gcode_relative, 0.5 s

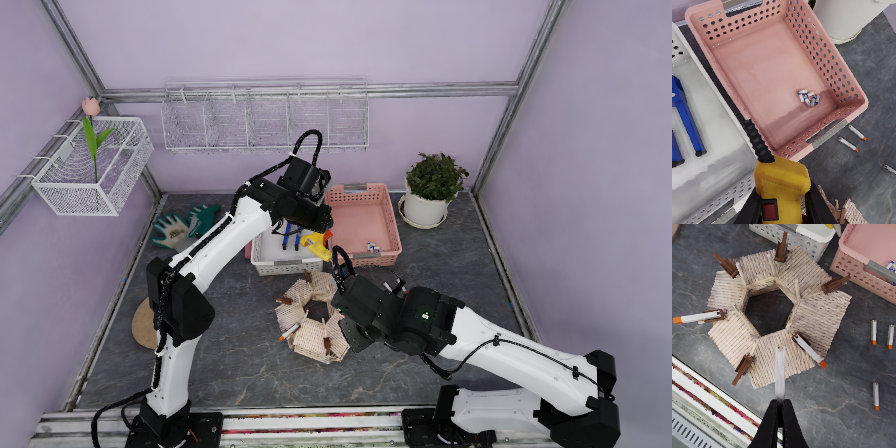R 157 -91 219, 45 30 -84, 54 -84 -1, 6. L 428 -32 210, 41 -43 -80, -48 -85 22, 29. Camera -136 -53 874, 64 -1 -77, -2 -100 0

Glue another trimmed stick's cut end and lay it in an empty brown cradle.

T1 G91 G1 X-49.5 Y23.4 Z-13.8 A1.2 B6.6 C-10.8 S0.0
T2 G91 G1 X1.7 Y2.4 Z-0.2 A0.0 B0.0 C0.0 S0.0
